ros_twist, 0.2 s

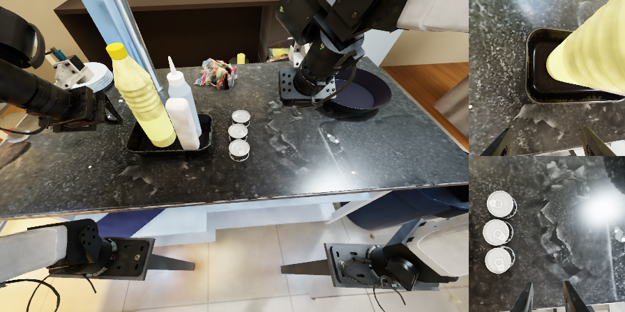R 315 -123 186, 41 3 -91, 3 -100 -2, 32. L 263 322 169, 40 -13 -91, 9 -98 18, 70. Camera -21 2 459, 56 3 -83, 3 -100 -1

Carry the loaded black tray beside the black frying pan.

right_twist: {linear: {x: 0.026, y: 0.127, z: -0.054}, angular: {x: 0.17, y: 0.09, z: 0.03}}
right_gripper: {position: 0.032}
left_twist: {linear: {x: 0.075, y: 0.097, z: -0.074}, angular: {x: -0.15, y: 0.22, z: -0.01}}
left_gripper: {position: 0.070}
